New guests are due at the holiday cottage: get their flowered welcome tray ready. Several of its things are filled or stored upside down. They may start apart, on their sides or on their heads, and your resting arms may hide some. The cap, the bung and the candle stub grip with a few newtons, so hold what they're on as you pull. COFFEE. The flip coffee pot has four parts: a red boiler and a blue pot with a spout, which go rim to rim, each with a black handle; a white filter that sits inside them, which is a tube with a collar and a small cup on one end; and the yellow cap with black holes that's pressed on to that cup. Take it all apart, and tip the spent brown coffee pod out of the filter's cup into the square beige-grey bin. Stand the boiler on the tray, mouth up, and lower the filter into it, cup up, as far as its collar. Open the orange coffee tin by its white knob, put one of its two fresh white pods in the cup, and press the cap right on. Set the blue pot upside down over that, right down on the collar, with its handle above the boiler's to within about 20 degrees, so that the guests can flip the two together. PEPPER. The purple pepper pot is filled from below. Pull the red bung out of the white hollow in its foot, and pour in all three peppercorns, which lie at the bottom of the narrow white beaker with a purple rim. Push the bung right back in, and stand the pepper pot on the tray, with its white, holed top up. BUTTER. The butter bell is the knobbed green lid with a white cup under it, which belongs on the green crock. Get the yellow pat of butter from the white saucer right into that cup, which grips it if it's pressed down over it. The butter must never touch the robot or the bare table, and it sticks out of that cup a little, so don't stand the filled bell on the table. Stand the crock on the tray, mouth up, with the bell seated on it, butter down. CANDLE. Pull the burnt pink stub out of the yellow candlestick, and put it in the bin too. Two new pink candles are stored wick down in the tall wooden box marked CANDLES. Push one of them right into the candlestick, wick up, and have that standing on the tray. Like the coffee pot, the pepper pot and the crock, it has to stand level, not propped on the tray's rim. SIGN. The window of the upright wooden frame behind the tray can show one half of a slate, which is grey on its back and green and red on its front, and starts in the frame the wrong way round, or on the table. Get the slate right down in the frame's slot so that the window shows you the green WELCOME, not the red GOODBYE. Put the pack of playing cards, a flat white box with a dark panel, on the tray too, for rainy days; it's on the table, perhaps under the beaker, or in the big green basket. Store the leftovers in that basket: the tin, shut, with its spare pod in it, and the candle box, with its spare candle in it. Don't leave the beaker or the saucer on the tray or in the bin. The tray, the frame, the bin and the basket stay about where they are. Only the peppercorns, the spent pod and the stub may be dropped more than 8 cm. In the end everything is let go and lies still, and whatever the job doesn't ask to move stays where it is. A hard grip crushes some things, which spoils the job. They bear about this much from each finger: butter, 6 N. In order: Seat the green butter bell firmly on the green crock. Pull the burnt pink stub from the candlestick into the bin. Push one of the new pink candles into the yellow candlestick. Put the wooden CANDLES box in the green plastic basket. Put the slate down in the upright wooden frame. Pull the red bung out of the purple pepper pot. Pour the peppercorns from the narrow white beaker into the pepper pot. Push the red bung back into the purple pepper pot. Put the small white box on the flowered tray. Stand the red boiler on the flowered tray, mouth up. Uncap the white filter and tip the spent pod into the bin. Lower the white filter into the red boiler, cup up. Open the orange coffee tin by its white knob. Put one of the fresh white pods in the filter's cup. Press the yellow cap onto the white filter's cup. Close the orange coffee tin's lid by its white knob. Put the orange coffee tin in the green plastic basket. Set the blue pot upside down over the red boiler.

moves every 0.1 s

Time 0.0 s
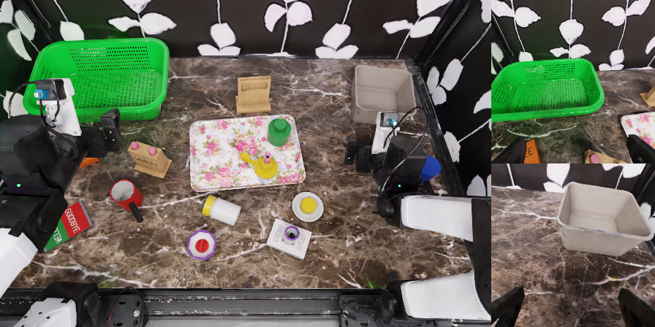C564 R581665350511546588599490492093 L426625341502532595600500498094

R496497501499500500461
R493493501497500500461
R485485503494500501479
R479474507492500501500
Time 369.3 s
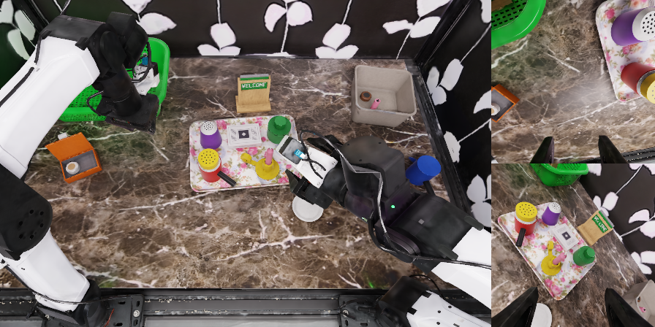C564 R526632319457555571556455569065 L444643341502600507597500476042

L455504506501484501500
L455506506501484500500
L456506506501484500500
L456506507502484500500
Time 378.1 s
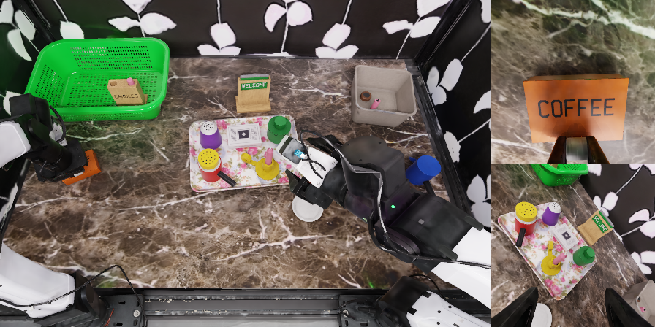C564 R526632319457555571556455569065 L396677332491598519590499544020

L501500503
L501500502
hold
hold
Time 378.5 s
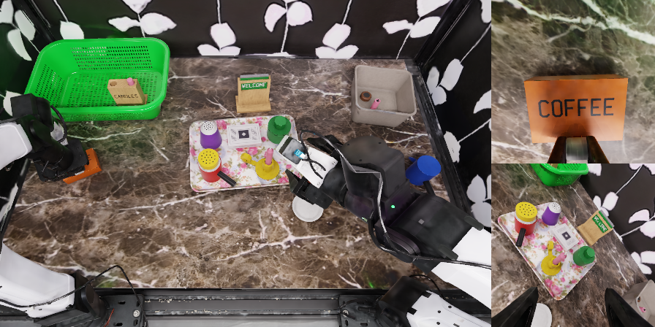C564 R526632319457555571556455569065 L396677333491597521589499545020

hold
hold
L500500499499500500518
L500500499499500500518
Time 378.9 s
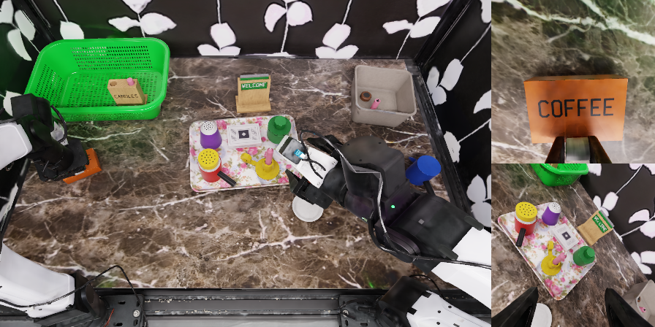C564 R526632319457555571556455569065 L396677333490597521590499545029

L500500499499500500513
hold
hold
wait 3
L500494498
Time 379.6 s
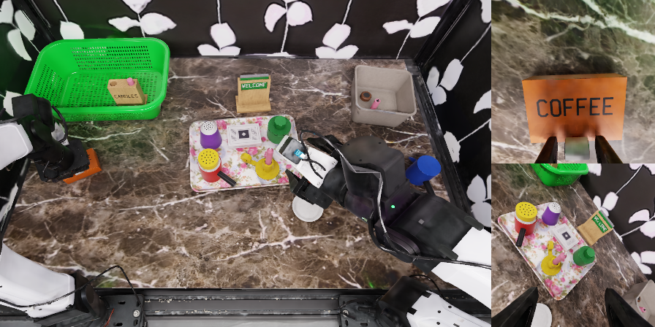C564 R526632319457555571556455569065 L397677332491598520590499544036

L500488496
L501475495
L502462496
L503450498504499501500
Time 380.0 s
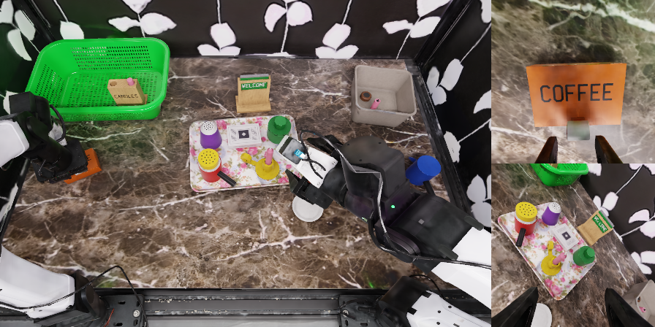C564 R526632319457555571556455569065 L397673330492598518590500545036

L503446497504497501500
L503461498502491501500
L504476498501486502500
L503490500500480503540
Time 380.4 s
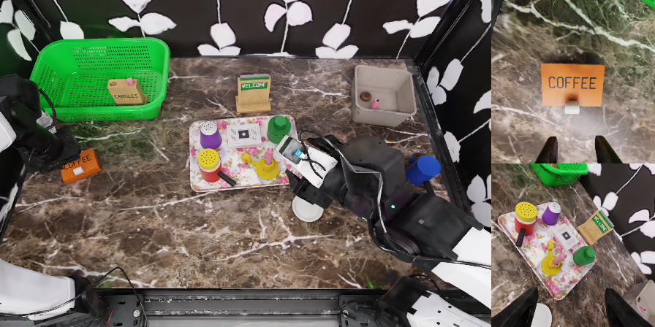C564 R526632319457555571556455569065 L399663331490598519586499551045

L501495503501475504540
L498496508502472505522
L496498510502471505500
L496500509502470505500
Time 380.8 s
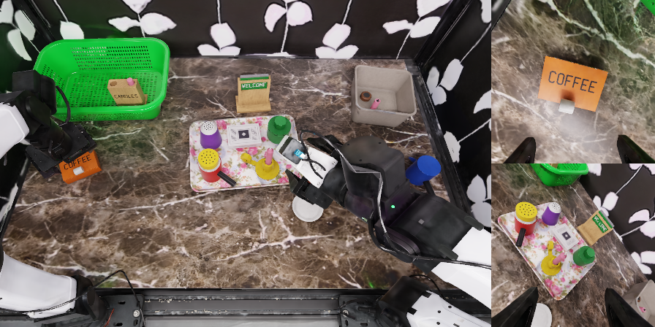C564 R526632319457555571556455569065 L401663333483597516571501570076

L495500508502470505500
L496500508502470506500
L496500508502470506500
L496501507502470506500
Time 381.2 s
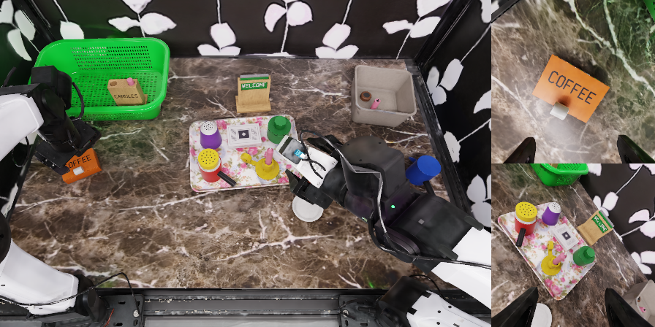C564 R526632319457555571556455569065 L402665336477597511550502587076

L496501506502470506500
L496501505501470506500
L497501505501470506500
L497502504501471506500
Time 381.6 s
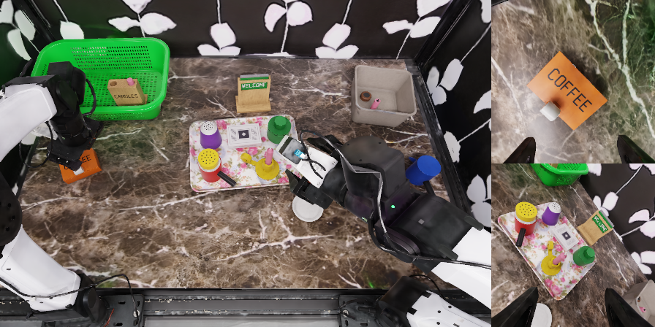C564 R526632319457555571556455569065 L402667339472596505525502597076

L497503503500471506500
L498504502500471506500
L498504502500471506500
L498506500499471507500
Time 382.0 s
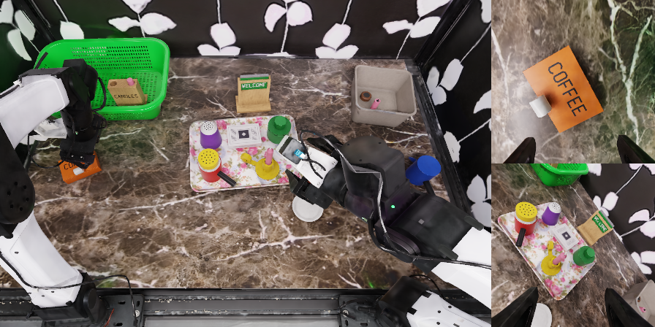C564 R526632319457555571556455569065 L403670342469595498497501600076

L498506499499471507500
L497504497498479506500
L498503495498482505500
L497502495498484505500
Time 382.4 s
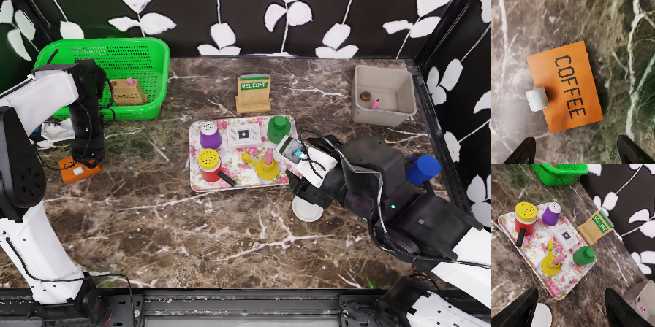C564 R526632319457555571556455569065 L404673343468594491476501597076

L498503497498484505500
L498503496497487505500
L498503495497488504500
L498503495497488504500
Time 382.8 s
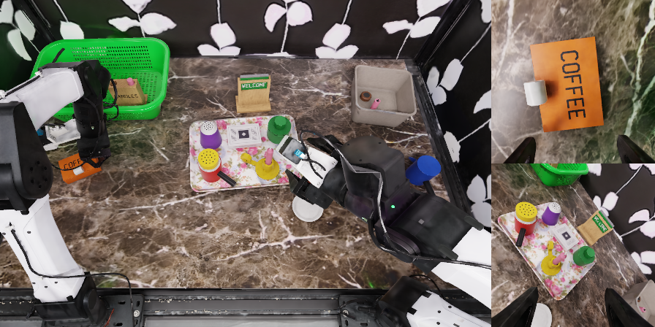C564 R526632319457555571556455569065 L405675344468594488463500593076

L498502496497490504500
L498501495497493504500
L497499493496496503500
L497497493496498503500
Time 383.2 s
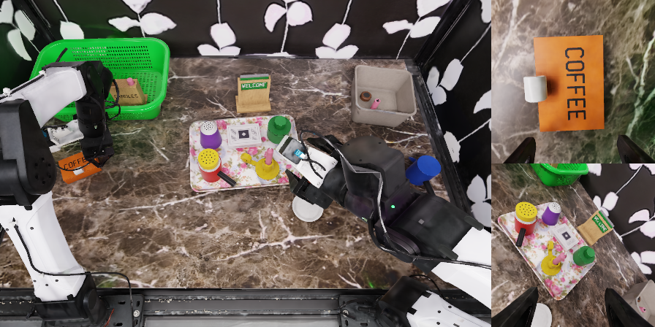C564 R526632319457555571556455569065 L405677345468594486456499590076

L497496493496500503500
L497497493496500503500
L497497493496501502500
L497497494497501502500
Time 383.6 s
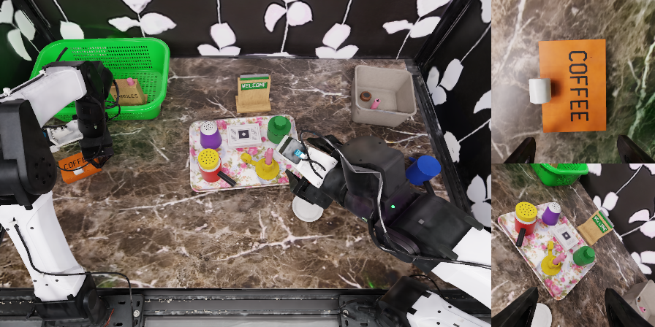C564 R526632319457555571556455569065 L404676344467593484456500590076

L498498496
L499499498
hold
hold
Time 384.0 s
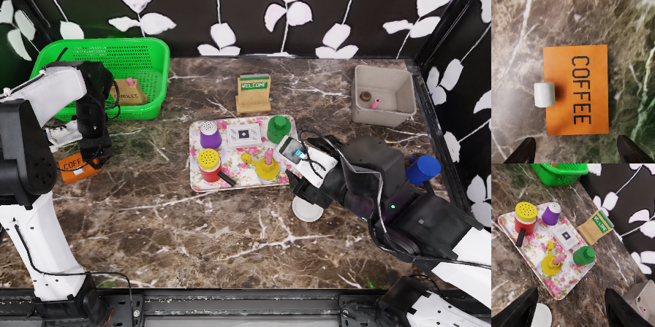C564 R526632319457555571556455569065 L404676343466592482456501590076

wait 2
L497506499
L494510498
L493514497500499500500
L493515497
L493513498
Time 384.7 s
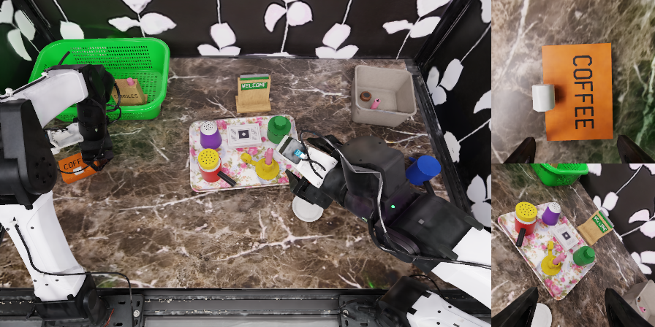C564 R526632319457555571556455569065 L404678342466592482456501590076

L492513498
L492514498
L492515497
L493515497
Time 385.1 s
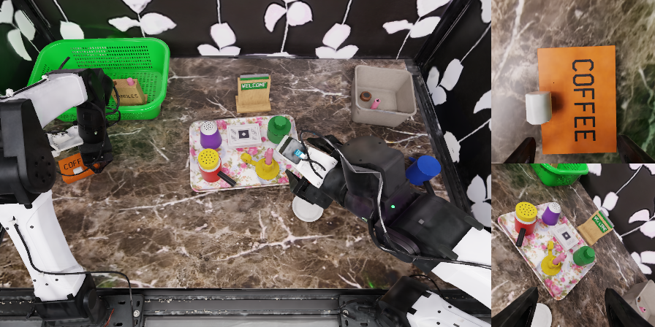C564 R526632319457555571556455569065 L403680342466592482456501590076

L494512498
L495509499
L495507499
L495506498
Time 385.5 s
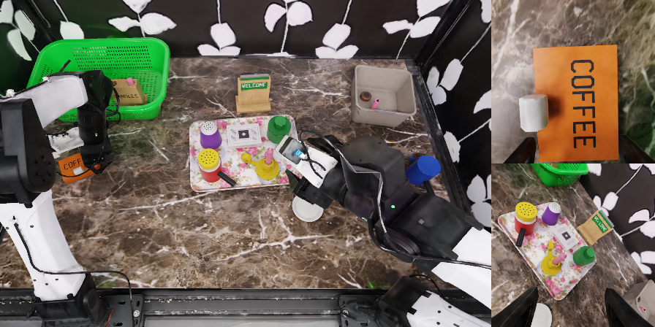C564 R526632319457555571556455569065 L402682342466592483456500590076

L495506497
L495506497
L497505498
L498503500
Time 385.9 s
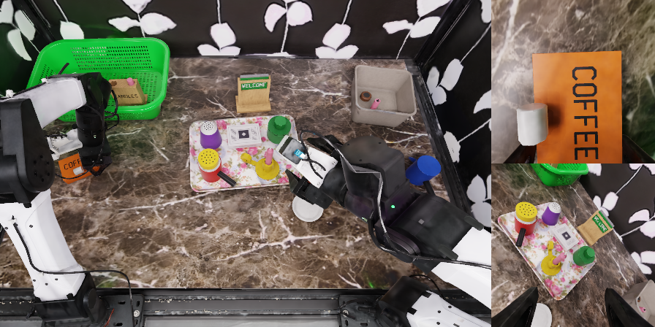C564 R526632319457555571556455569065 L401683341466592482456501590076

hold
hold
hold
hold
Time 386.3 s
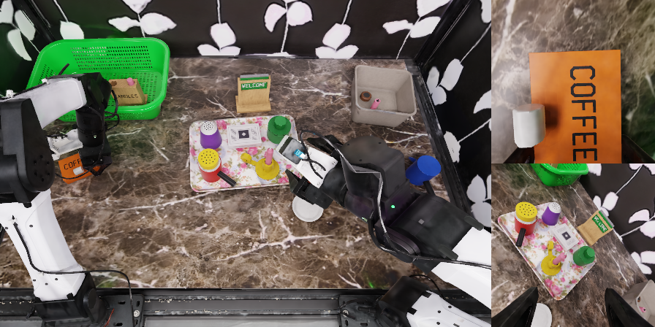C564 R526632319457555571556455569065 L401683342466592483456500590076

L500500499500500500474
L500500499500500500474
L500500500500500500485
L500499500500500500489
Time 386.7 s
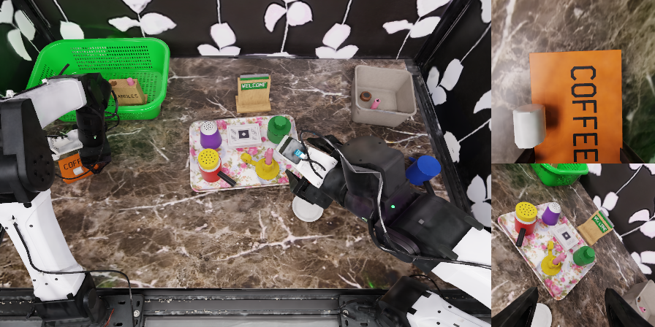C564 R526632319457555571556455569065 L401683342466592483456501590062

L500499500500500500489
L500500500500500500489
L500497499
L500494499
L500488499
L500483499
L501474499
L502466500
L502467502
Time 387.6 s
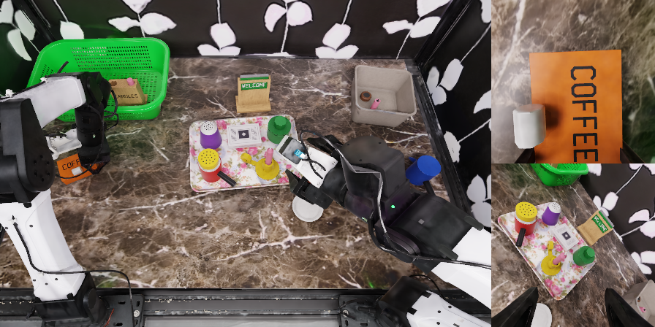C564 R526632319457555571556455569065 L401681341466592480456503590062

L502471503
L502476502
L502477503
L501477504504500500490
